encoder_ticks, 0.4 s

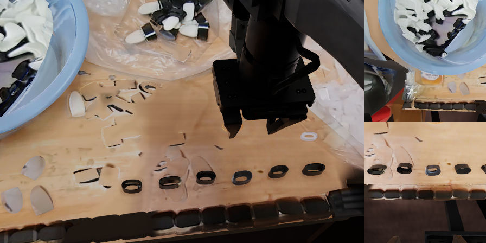R joints 18 96 87 -87 -2 18, 255 -133 168, -13 1 -99, 0 -100 -1, 47. L joints 13 77 98 -85 6 11, 274 282 310, 44 2 -90, 3 -100 -1, 92. Camera 2 3 699, 45 -9 -89, -11 -99 4
2255,3142,3043,1054,2021,2256,47,2199,2929,3168,1084,2112,2172,92

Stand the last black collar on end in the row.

2415,2876,2994,1173,2203,2412,56,2199,2929,3168,1084,2112,2172,92
